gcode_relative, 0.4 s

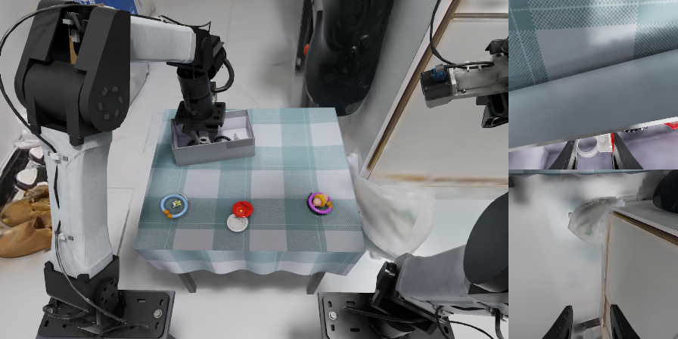R 228 -351 269, 29 -15 -94, 95 -3 30, 36. L 381 104 36, 0 -1 -100, -6 -100 1, 31. Camera -107 -19 571, 60 1 -80, 1 -100 0

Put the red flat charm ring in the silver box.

T1 G91 G1 X0.0 Y0.0 Z0.0 A0.0 B0.0 C0.0 S36.0
T2 G91 G1 X0.0 Y0.0 Z-0.7 A0.0 B0.0 C0.0 S27.1
